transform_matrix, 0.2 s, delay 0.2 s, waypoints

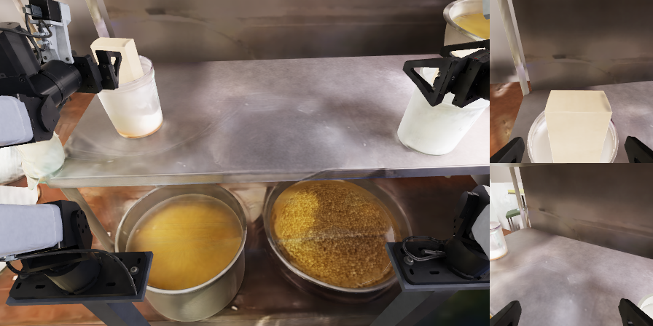R 225 -265 253, 87 49 -8, 50 -87 -1, 91. L 338 322 224, 98 -17 -9, -17 -98 1, 91. Camera -210 40 471, 70 0 -71, -3 -100 -2
right matrix: 0.078 0.495 0.865 0.225 0.034 -0.869 0.494 -0.265 0.996 -0.009 -0.085 0.253; gripper: 0.091
left matrix: 0.086 -0.174 0.981 0.338 -0.009 -0.985 -0.174 0.322 0.996 0.006 -0.086 0.224; gripper: 0.091

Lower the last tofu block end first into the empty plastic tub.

done
